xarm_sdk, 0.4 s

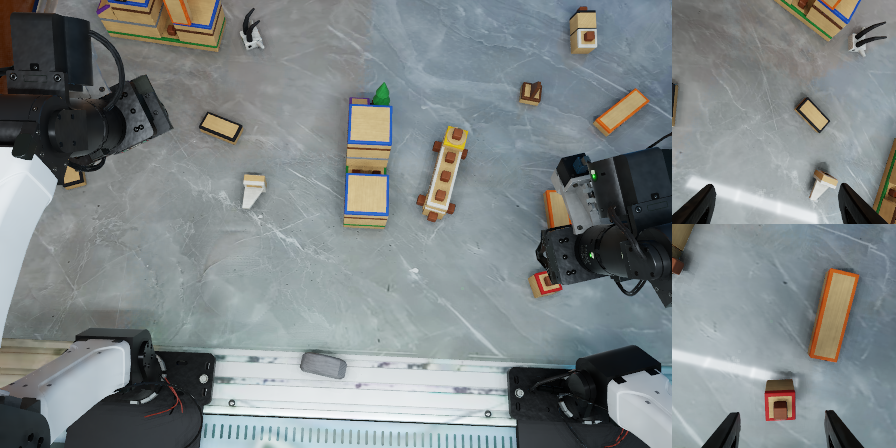R 182 -257 102, 28 4 -96, 26 -97 4, 52. L 298 307 181, 50 0 -86, 37 -90 22, 81. Camera -30 42 792, 32 0 -95, 4 -100 1
right.set_servo_cartesian([181.7, -256.8, 101.8, 177.9, -16.2, 15.7])
right.set_gripper_position(464)
left.set_servo_cartesian([298.1, 307.5, 180.6, 165.7, -27.0, 28.7])
left.set_gripper_position(724)

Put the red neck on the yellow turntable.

right.set_servo_cartesian([150.4, -268.1, 79.4, 179.8, -14.5, 16.3])
right.set_gripper_position(467)
left.set_servo_cartesian([298.1, 307.5, 180.8, 165.8, -27.0, 28.7])
left.set_gripper_position(727)
